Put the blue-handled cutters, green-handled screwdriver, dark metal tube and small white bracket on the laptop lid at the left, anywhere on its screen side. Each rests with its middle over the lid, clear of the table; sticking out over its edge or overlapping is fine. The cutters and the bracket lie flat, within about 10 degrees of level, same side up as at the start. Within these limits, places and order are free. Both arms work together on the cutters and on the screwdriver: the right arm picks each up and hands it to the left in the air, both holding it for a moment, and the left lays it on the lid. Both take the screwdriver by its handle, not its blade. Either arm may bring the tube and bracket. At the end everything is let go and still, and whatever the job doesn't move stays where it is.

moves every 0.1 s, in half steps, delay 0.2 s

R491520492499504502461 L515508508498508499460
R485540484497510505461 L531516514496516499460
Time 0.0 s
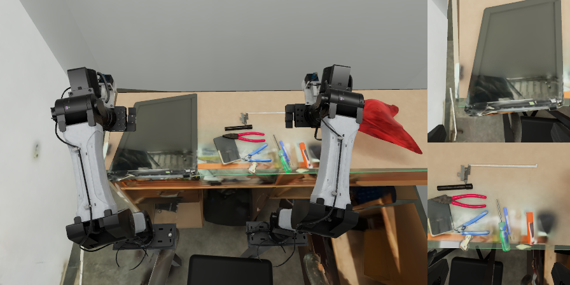C561 R569664361500589546600499502095 L430662356498587550600501503095

R471574467498522509480 L563536529491536498460
R461588460503534511500 L588552542487550498476
R456600457517546516500 L610566555485562498485
R457602463529558520500 L623570561487570498500
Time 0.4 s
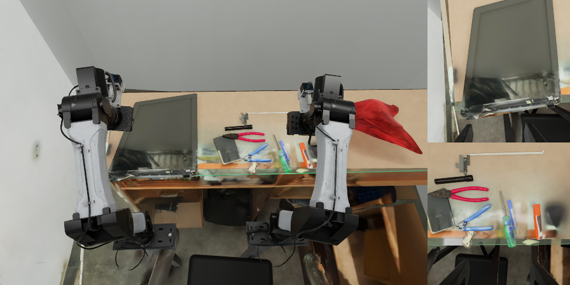C561 R566674357499591542600502497056 L436665358503588547600501492042

R460604470540564528500 L629570561491572497500
R462600478548566536500 L632568563493574496500
R461602487546560541500 L634566562496572495500
R456606492540552542500 L634566564498572494500
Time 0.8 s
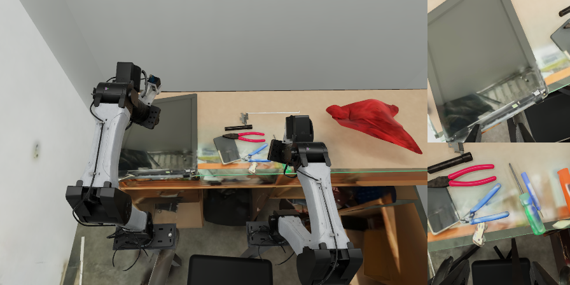C561 R555699344500587550596514475056 L457678368519592533589498454033

R464584513519542530500 L635558566505570490500
R472568525501534518500 L636552570509570489500
R488530535496528507500 L638550569512566486500
R495514531496520501500 L640552569514566485500
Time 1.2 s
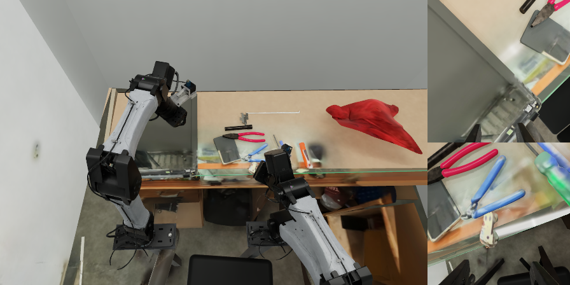C561 R548716340497582557589529463056 L475690376529593521570494429033

R500500521502512499500 L641554566516562485500
R503488516506508500500 L640554564516560483500
R502482514508506500500 L640556564518556482500
R503482511508504500500 L640558562518552482500
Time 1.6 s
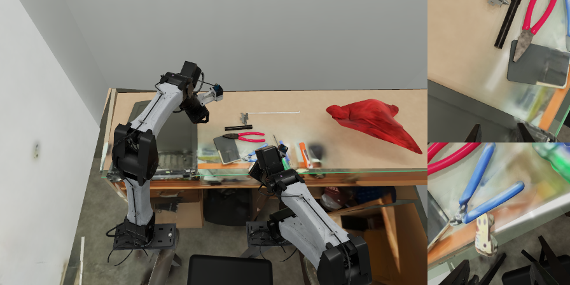C561 R547722342501586551585526454056 L496702387539591514544496410033

R503484511508504498500 L621562549514544485500
R503484511506504498500 L605562537511538486500
R505484509506504498500 L573548520503526491500
R505484509506502498500 L549534510500518492500
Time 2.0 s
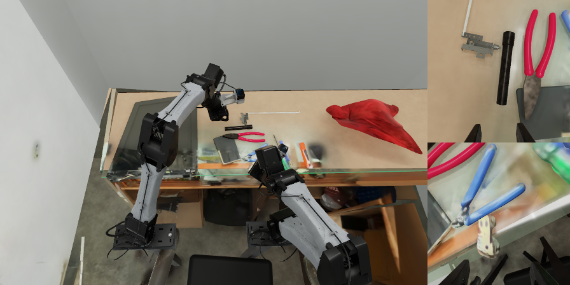C561 R547722343501586551584527453056 L518715398548587510518502402033

R503484510506502498500 L528516502498510494500
R503484510506502498500 L518504497498506494500
R503484510506502498500 L513498496498506494500
R505484509506504498500 L513500494498506494500
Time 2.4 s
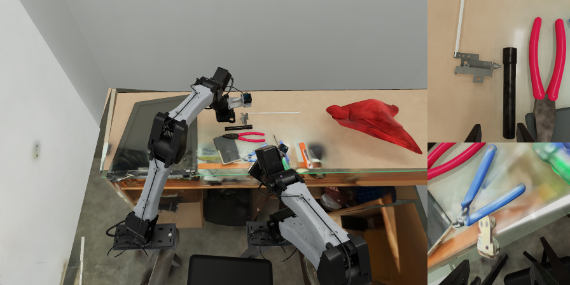C561 R547722343501586551584527453056 L522719400549587509513503401033

R503484510506504498500 L512500492496506495500
R503484510506502498500 L512500492496504495500
R505484509506502498500 L512500490495504497500
R503484510506502498500 L510502493495504497500
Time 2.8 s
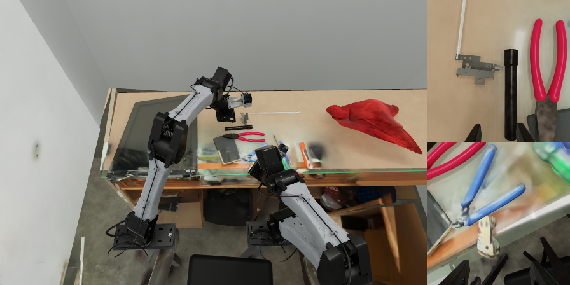C561 R547722343501586551584527453056 L523719400550586509512504401033

R503484510506502498500 L510502491495504497500
R503486510506502498500 L510502491495504497500
R503484510506502498500 L509506489495504497500
R503484510506502498500 L509506489495504497500
R505486509506502498500 L509506489493504498500
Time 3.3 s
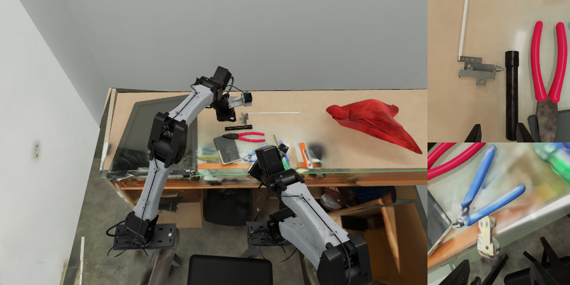C561 R547722343501586552584527453056 L523718401550586510512504401033

R505486509506502498500 L509506489493504498500
R503486510506502498500 L509506489493504498500
R502486508506502498500 L509506489493504498500
R502486508 L509508487493504498500
R504486507506502498500 L507508488493504498500
R504486507506502498500 L505508488495502497500
R504486507506502498500 L505508490495502497500
R504486507 L505508490496502499500
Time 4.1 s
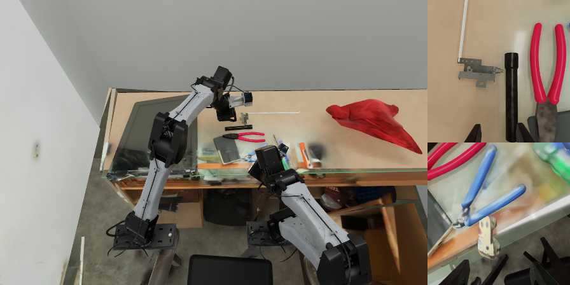C561 R546722343501586552584528453056 L524718400550586509512504401033

R504486507 L505506490
R504488507 L505506490
R504488507 L503506491
R504488507 L503506491
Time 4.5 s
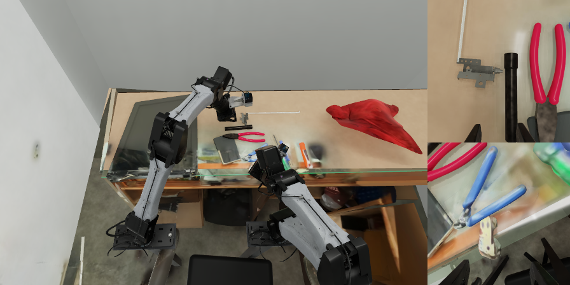C561 R547721343501585552584528454056 L524719400550586509512504401033

R504488507 L503506491
R504488507 L518516490495502497500
R504488507 L534524490496502495500
R502488508 L543536489496502495500
R502490506 L545548491496500493500
R501496502 L531554493493498496500
L516552497491498498500
L506536500494498500500
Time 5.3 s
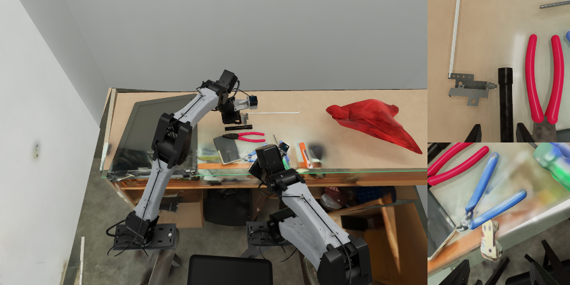C561 R547720344501584554584528453056 L530723398552585508510504401033

L504522499
L504508501
L502506501
L502506499
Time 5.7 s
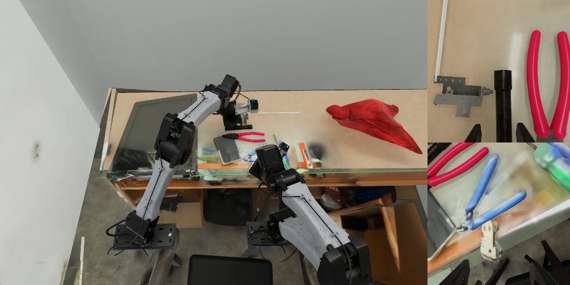C561 R547720344502584554584528453056 L531727399552585507510502401033

L502506499
L502506499
L502506499
L502506499
L502506499
L502504499
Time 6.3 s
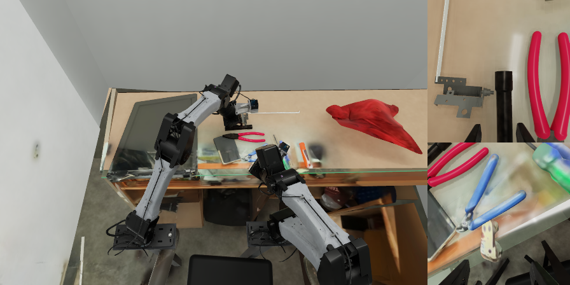C561 R547720344502584554584528453056 L531727399552585507510502401033

hold
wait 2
R488514508484498496500 L499510498498500501500
R475530516470496492500 L497522497496500501500
R463544524461496489500 L496532495494500502500
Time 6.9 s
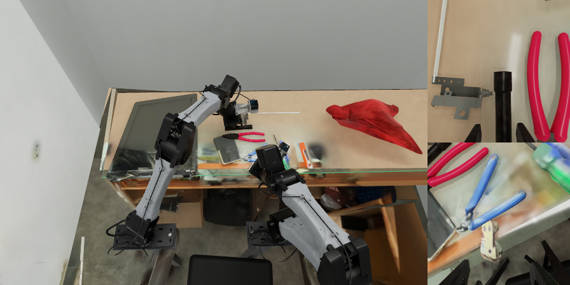C561 R547720344502584554584528453056 L531728398552585506511501401033

R459556523459496487500 L496538493493500504500
R471552515467500489500 L493542490491498505500
R484540515476504490500 L490542486490498507500
R496538507479504492500 L487540483490498507500
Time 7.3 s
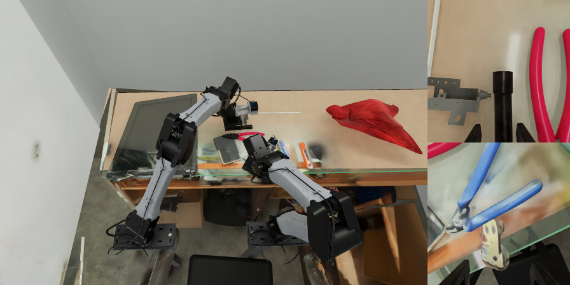C561 R542727347507594535587511452056 L531731398552585505510499401033

R502540501479504492500 L484538482490500507500
R505534496483504493500 L487530483492500507500
R504530493486502494500 L487528483492500507500
R505524488488502495500 L487528483492500507468
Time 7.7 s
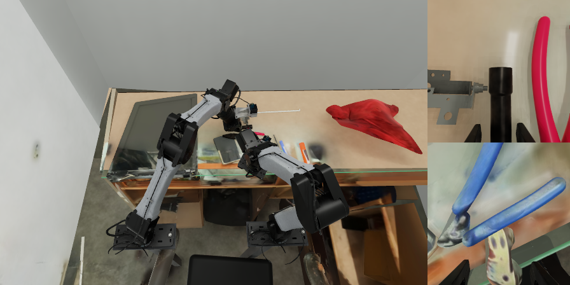C561 R541734349512597523587501451056 L531735398551586503511497401033

R506524486488502495500 L487528483492500507468
R507522483488502495500 L485528484492500507483
R507522481488502495500 L485528484492500507483
R508522479488502495460 L485528484492500507483
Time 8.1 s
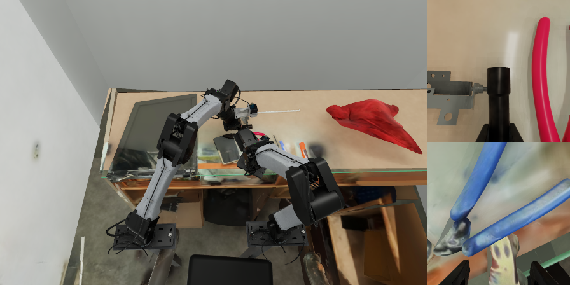C561 R540735351513597523587500451056 L531734398551586503511497401018

R510522478488502495460 L487528483492500507490
R511522476486502496462 L487528483492500507490
R513522473486502494473 L487528483492500507490
R511522474486502496473 L485528484492500507490
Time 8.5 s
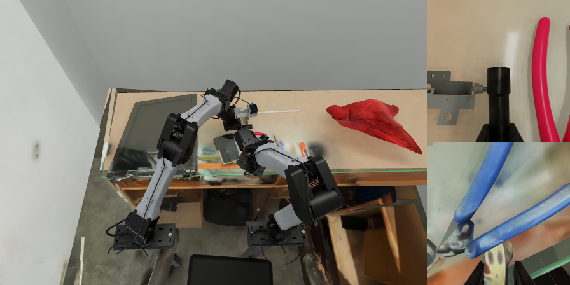C561 R540735351513596523587501451027 L531734398551586503511497401018

R510522472486502494473 L485528484492500507490
R511522474486502494490 L487510485495500506490
R511522474486502496490 L490492488499500502490
R513522473486502496490 L491472492502500501490
R513522473486502496490 L492452494506500498490
R507514467489498497490 L493416496511502497490
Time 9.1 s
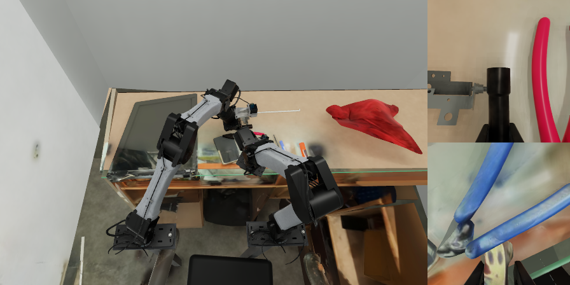C561 R540735351513596523587501451027 L531734398551586503511497401018

R502508460493496498490 L493382498519504492490
R499502456498494499490 L450364513523498493490
R499496454501492502490 L406354526525494494490
R502480464508496506490 L362378540522488497490
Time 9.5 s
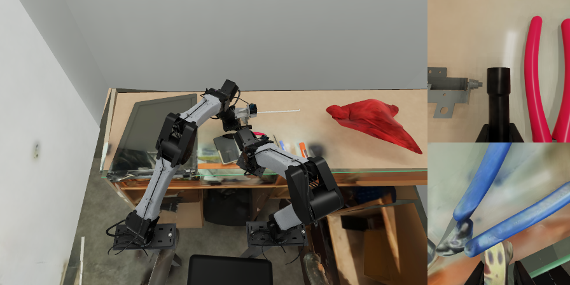C561 R539735350512596524587501451027 L530732396551586503511497401018

R506468471513498509490 L331408551517482501490
R500440479527496515490 L321442545512482505490
R491420484537492520490 L331458534510484505490
R438436496521474513490 L339456527512486505490
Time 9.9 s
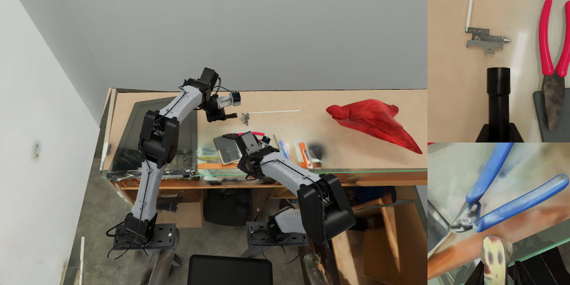C561 R538728348507594534588510454027 L509720402551585512520503402018

R392462509498458501490 L344446528514486506490
R353496523481448487490 L343436533518486505490
R341512533476450482490 L339434534520486504490
R340512529481454485490 L338440532521484506490
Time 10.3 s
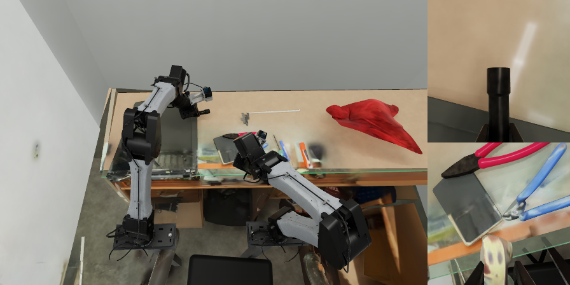C561 R527716350494588547593523470027 L482722407546587517531502405018

R338502532487456491490 L338442532519484507490
R340506529492460494490 L359456532516486506490
R344516524492462494490 L378472532514490506490
R362534519489468493490 L421496522507494504490
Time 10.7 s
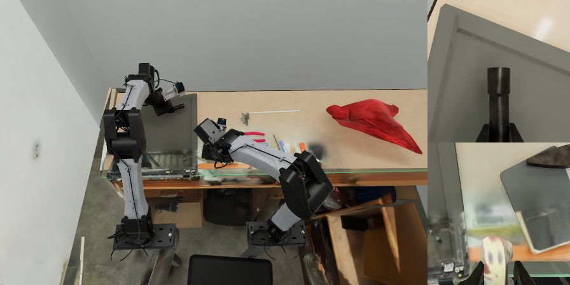C561 R496716360489592539599514495027 L452720413540588527545506411018

R375548515489474491490 L455520509499498502490
R420558503486482489490 L482514501
R455560495486488489490 L493494504
R487546485487492491490 L496474507507504502490
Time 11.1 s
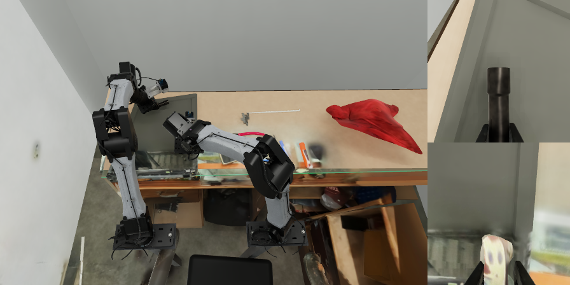C561 R473720365485592537599513508027 L442724415538588528549506413018

R498530486489494493490 L497470509509504502490
R498520486491494497490 L496472507507502502490
R498518486491496497490 L497474505507502502490
R498520486491496497490 L498474507507502502490
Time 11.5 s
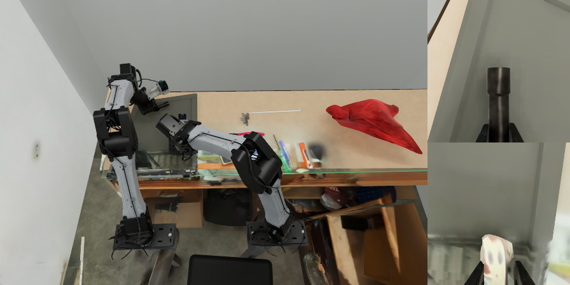C561 R472723365487593535599510509027 L442724415539588528548506413018

R500520485491496497490 L497474505507502502490
R500520485491496497490 L495474506507502502490
R500522485491496497490 L497474505507502502490
R500520485491496497490 L497474505507502502490
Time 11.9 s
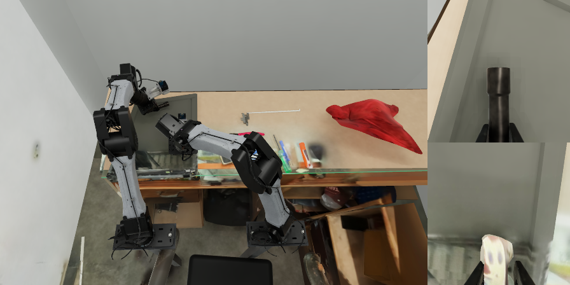C561 R471723365487593535599510510027 L442724415539588528548507412018

R500522485493496496490 L497474505507502502490
R500520485493496496490 L495474506507502502490
R500522485493496496490 L497474505507502502490
R500520485491496497490 L497474505507502502490
R500520485493496496490 L498474507507502502490
R500520485493496496490 L497474505507502502490
R500522485491496497490 L498474507507502502490
R500522485493496496490 L498474507507502502490
R500520485493496496490 L497474505507502502490
R500522485491496497490 L497474505507502502490
R500522485493496496490 L498474507507502502490
R500520485493496496490 L498474507507502502490
R500522485493496496490 L498474507507502502490
R500520485493496496490 L497474505507502502490
R500520487493496496490 L497474505507502502490
R500522485493496496490 L497474505507502502490
R500536485489496493490 L497486505502502501490
R502550485486496489490 L499500504500500500490
R502562485486496488490 L499510504
R504570484483496486490 L499524502496500499490
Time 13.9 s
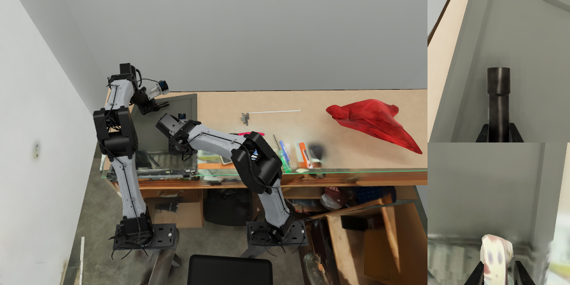C561 R471724366487593534599510510027 L442723416538588528547508412018

R504564484486496488490 L498524501
R502558485486496489490 L498518501
R500542485489496493490 L499506502498500501518
R498530488490496495490 L499498502500500500518
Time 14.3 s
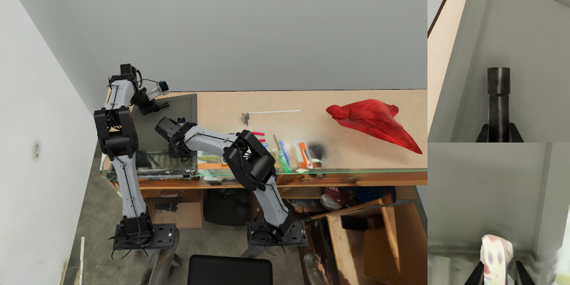C561 R472731365492595531599505509027 L442726416539588527547506412018

R500528485490496495490 L499498502500500500516
R502528485490496495490
R504528484490496495490
R504528484490496495490
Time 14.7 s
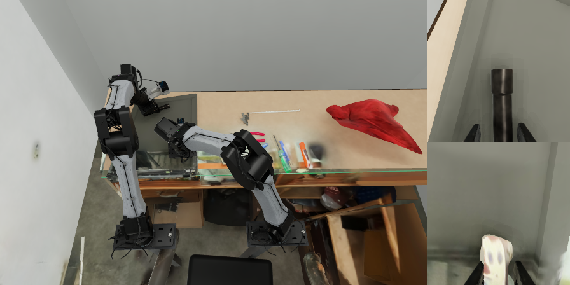C561 R471732366492595530599505509027 L442726416539588527547506412035

R504528484490496495518
R504528484490496495518 L499504498
R504528484490496495516 L499504498
R506528484490498495500 L499504498
R506528484490498495500
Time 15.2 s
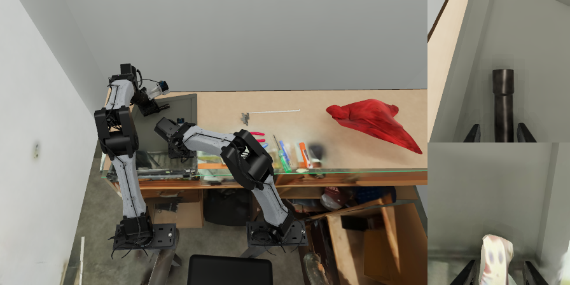C561 R471732366492595530599505510044 L442726416539588527547506412035

R506528484492498494500
R506528486492498494500 L497482497504500501500
R506526486492498494500 L494462495507500502500
R507506483495498497500 L499422484517494501519
R507486481497498503500 L503382470525490499519
R521444479504494507500 L524372443530484495511
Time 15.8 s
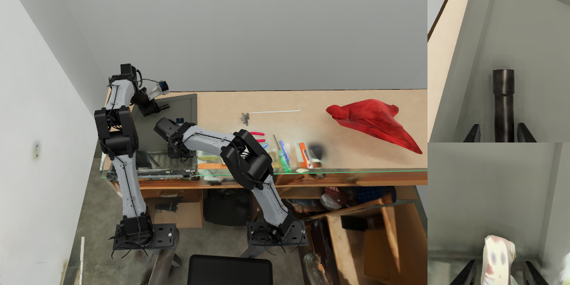C561 R471732366492595530599505510044 L442726416539588527547506412039

R537402476509490510500 L544374437534478490500
R584390479511486501500 L568412419533478484500
R620396489510484493500 L583446416529478479500
R658436492504484480500 L597466412529480472500
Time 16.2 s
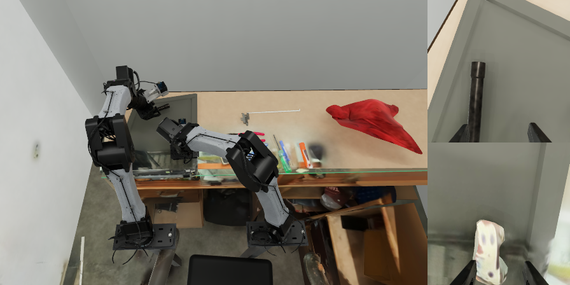C561 R475724362489594532599507515044 L446712401538584538555512417054

R684474493498486467500 L597464414534480469500
R689492489495484462500 L597456414541482463500
R688492485494482460500 L598448416546486459500
R684486486493484462500 L600446416547494456500
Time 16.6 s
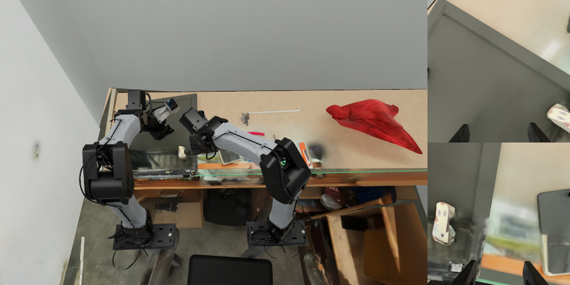C561 R500716363496595532598497519044 L462714380545577546562510422054

R684482486493488462500 L602446415545502455500
R683484485490492466500 L601454432537508456500
R682488481486496467500 L599460447527512458500
R682490479481504470500 L575470484516510470500
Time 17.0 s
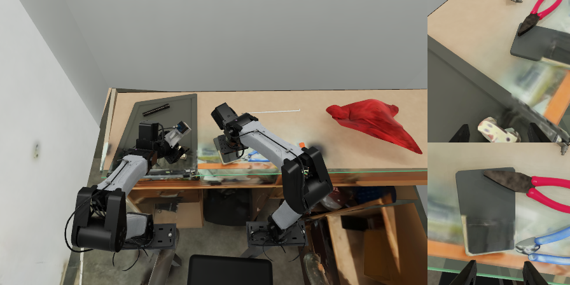C561 R524714363508595530596485522044 L477713364557562554562510423054

R679492477479510473500 L554476507511506480500
R660508475472510477500 L527474521511500488500
R639522475467510481500 L514476519510498493500
R589532477467504487500 L507466517515498493500
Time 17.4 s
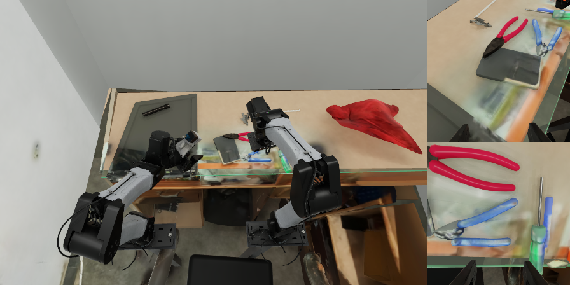C561 R553713363522595521596475516044 L488713358568553551558504418054

R552538484470502492500 L505464517515498493500
R523520487482498495500 L505468515515498493500
R510504491491498497500 L504468513513498494500
R506492492 L504470513513498494500
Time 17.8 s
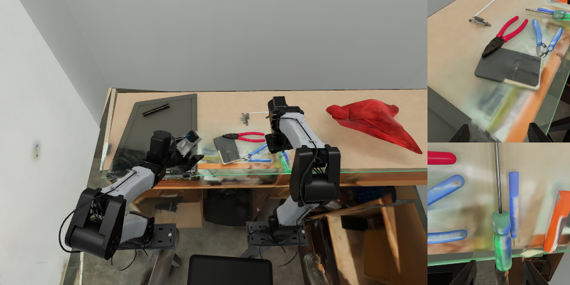C561 R568719361528596504595472515044 L489713359568553550558503418054

R504492493 L504470513513498496500
R505494490 L504470513513498496500
R507496489 L504470513513498496500
R507496489 L504470513513498496500
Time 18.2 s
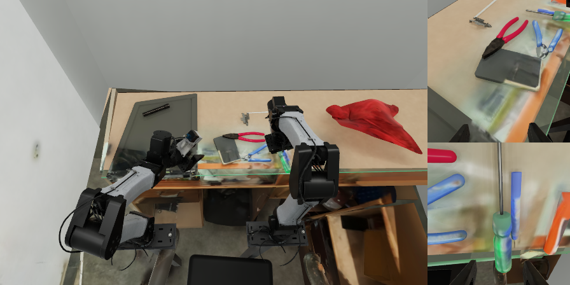C561 R568719362528596504595472516044 L489713359568553550558503419054

R505494490 L504470513513498496500
R505496490 L503472511513498496500
R505496490 L501476510511498497500
R505496490 L500484506508498498500
R505494490 L499492504
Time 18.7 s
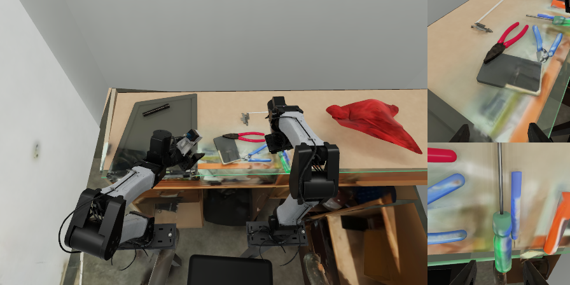C561 R568719362528596504595472516044 L490711360569550552558505419054

R507496489 L499494502
R507496489 L499494502
R505496490 L499496502
R505496490 L499496502
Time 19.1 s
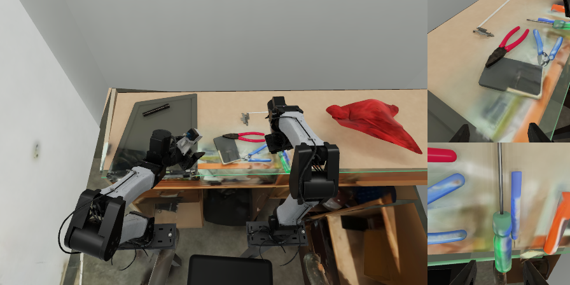C561 R568719361528596503595472516044 L490710360570549553558505419054

R505496490 L499496502
R505496490 L498496501
R505496490 L498496501
R505496490 L496496501
R506496492 L496496501
R505496494 L496496501
R503496497 L498496501
R501496498 L498496501
R500496500
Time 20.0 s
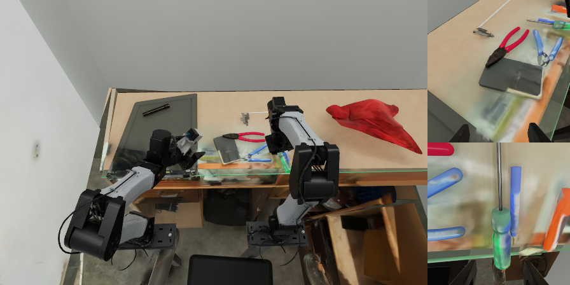C561 R568719361529596502594471517044 L490710360570548553558506419054

hold
hold
hold
hold
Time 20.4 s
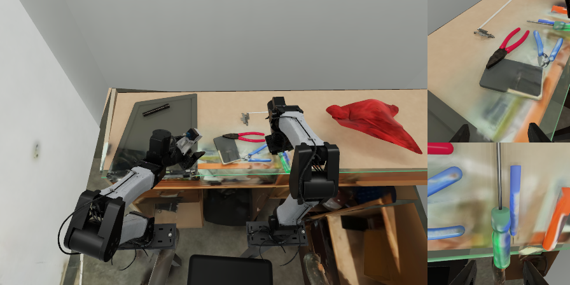C561 R568718360529596502594471517044 L490709360569548553558506419054

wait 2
R513518500494502500500
R523536501485504500500
R530554502477506501500
R529564498473504500500
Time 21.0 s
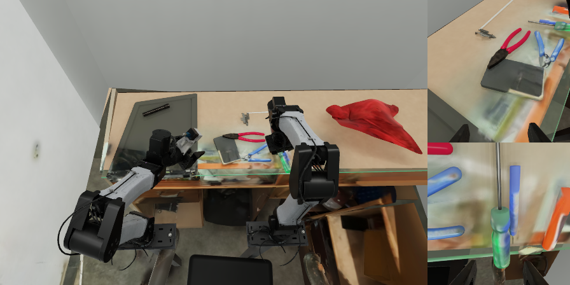C561 R569719361529596501594471517044 L490709360569548554559506419054

R517560495475502501500
R510554491477500501500
R504544493484500501500
R503536495486500502500
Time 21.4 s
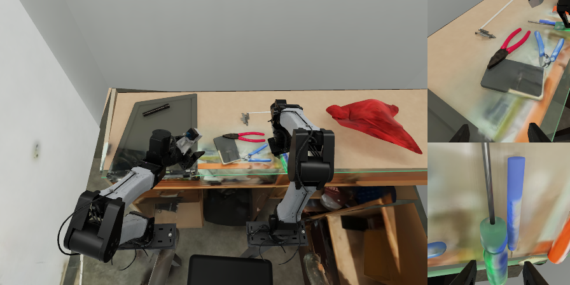C561 R573728360529595487595474517044 L490709360569548554559506419054

R502530493488500502500
R502526493490498501500
R502520491492498500500
R500516492494500502500
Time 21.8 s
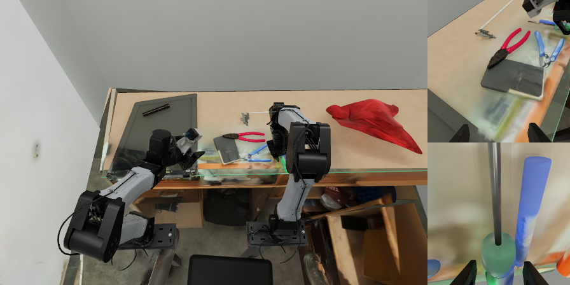C561 R573733359529594480595475519044 L490709360569548554559506419054

R500516492494500502460
R500516492494500502460
R495520491495500506473
R493522492495500506473
